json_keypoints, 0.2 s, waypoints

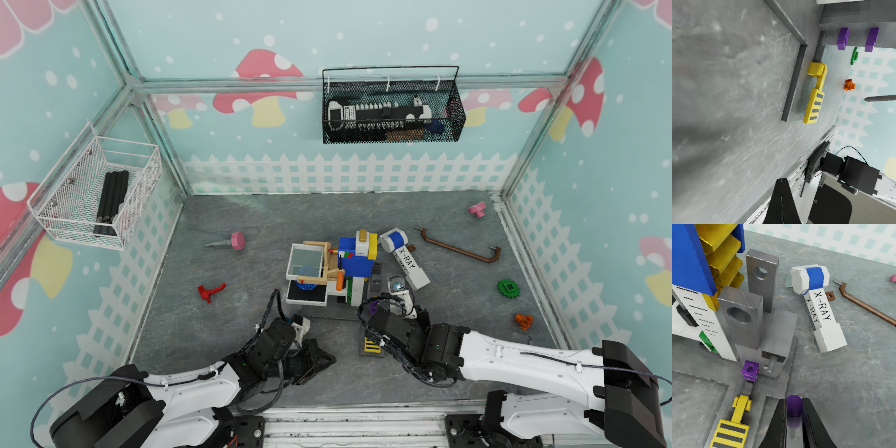R 232 -104 155, 82 -2 -57, 11 -98 19, 13. L 145 55 54, 22 -81 -55, 18 -52 83, 0. Camera -121 48 892, 63 -1 -77, -1 -100 0
{"right": {"points": [132.9, -102.3, 223.4, 230.0, -88.2, 152.4, 233.5, -120.5, 158.5]}, "left": {"points": [118.5, 151.9, 119.9, 146.5, 50.1, 62.1, 142.9, 60.5, 45.5]}}

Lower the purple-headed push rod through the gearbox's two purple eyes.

{"right": {"points": [140.1, -78.4, 213.4, 249.8, -73.8, 164.0, 249.6, -93.8, 165.6]}, "left": {"points": [118.4, 152.0, 119.8, 146.4, 50.2, 61.9, 142.8, 60.6, 45.2]}}
